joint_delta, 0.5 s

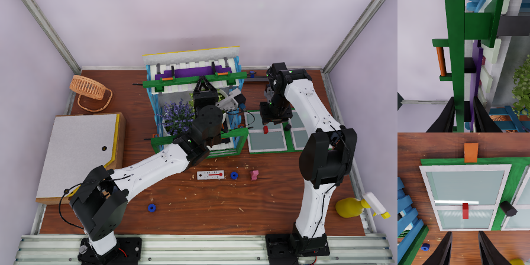R joints 6 126 111 -78 -1 5, 415 -256 88, -3 0 -100, 2 -100 0, 38. L joints -49 109 80 30 -55 91, 442 -5 300, 100 9 -1, -1 1 -100, 27. Camera 9 11 875, 42 0 -91, -2 -100 -1

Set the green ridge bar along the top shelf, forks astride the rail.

R500500500500500500499 L500500503504499501501
